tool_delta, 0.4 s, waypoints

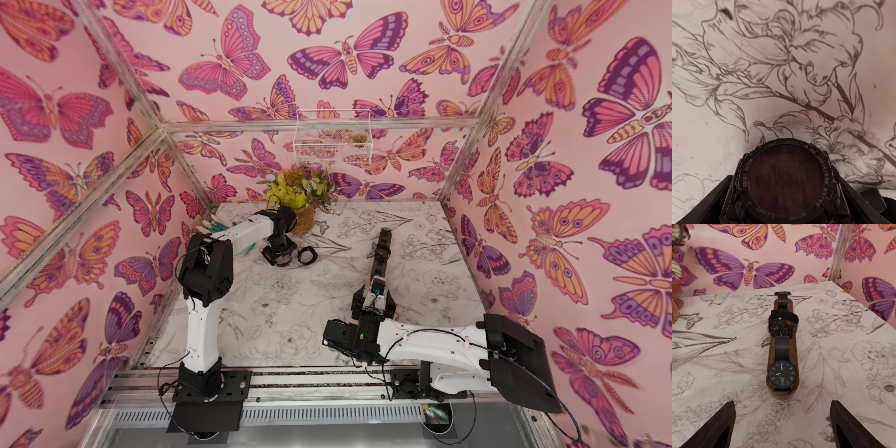R 111 635 263, 28 33 90, 96 -2 -29, 69. L -222 765 460, -9 99 6, 70 2 72, 71. Camera 798, -1 77 64, 100 1 0

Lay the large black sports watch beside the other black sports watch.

R500500500500500500501 L510503509499507499459
